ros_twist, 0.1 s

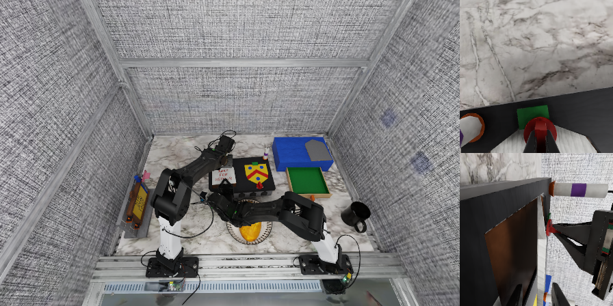R 323 94 109, 96 5 -28, 28 3 96, 27. L 444 106 115, 55 -5 -83, -9 -100 0, 8. Camera -133 81 889, 63 -1 -77, -1 -100 0

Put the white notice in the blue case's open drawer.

right_twist: {linear: {x: -0.002, y: -0.004, z: 0.002}, angular: {x: 0.00, y: 0.00, z: 0.00}}
right_gripper: {position: 0.026}
left_twist: {linear: {x: 0.000, y: 0.000, z: 0.000}, angular: {x: 0.00, y: 0.00, z: 0.00}}
left_gripper: {position: 0.000}
